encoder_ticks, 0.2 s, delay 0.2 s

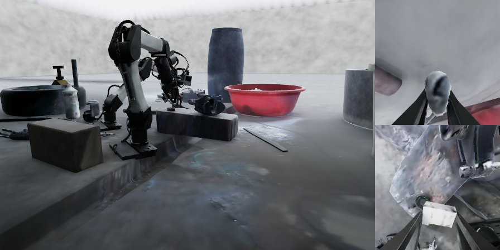R joints 36 72 64 -67 9 53, 218 -101 240, 31 3 -95, -29 -95 -13, 56. L joints 18 143 127 -63 3 -98, 508 383 109, 21 0 -98, 88 43 19, 30. Camera -331 -1163 394, 50 84 -23, 86 -51 -1
2461,2862,2776,1288,2150,2655,56,2251,3670,3494,1331,2087,930,30

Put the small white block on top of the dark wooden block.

2446,3025,2900,1306,2098,2529,52,2323,3662,3525,1256,2067,840,0
